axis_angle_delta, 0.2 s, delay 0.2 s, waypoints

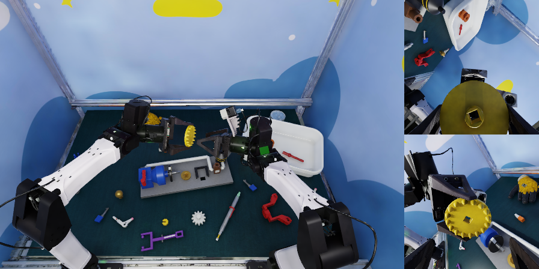R 348 -74 285, 31 94 -13, 73 -32 -61, 90. L 361 -16 286, 18 -93 -33, 66 -13 74, 75. Camera -125 -58 883, 64 -1 -77, -1 -100 0

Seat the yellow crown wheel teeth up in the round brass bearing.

right position: -0.1 -0.1 0.0; rotation: -0.96 0.26 -0.11 0.5; gripper: 9.1
left position: 0.1 0.0 -0.4; rotation: 0.99 0.09 0.05 0.7; gripper: 3.4
